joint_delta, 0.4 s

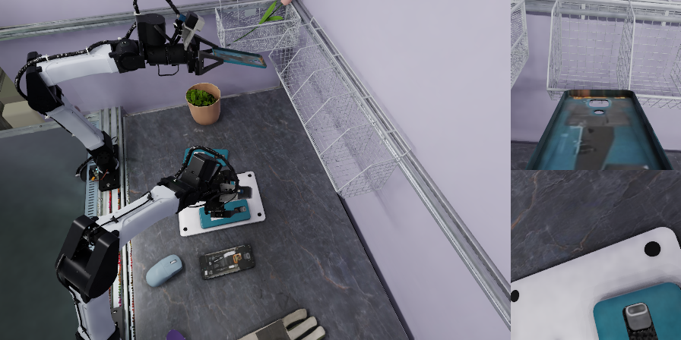R joints 44 113 84 -22 20 60, 414 5 104, 67 15 -73, -26 -87 -42, 92. L joints 6 77 77 -10 6 -4, 448 331 378, 98 -1 -18, 1 -100 9, 76. Camera 352 -465 929, 15 55 -82, 97 -26 0

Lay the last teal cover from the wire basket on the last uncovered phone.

R462418394727405709501 L333498393563394097486
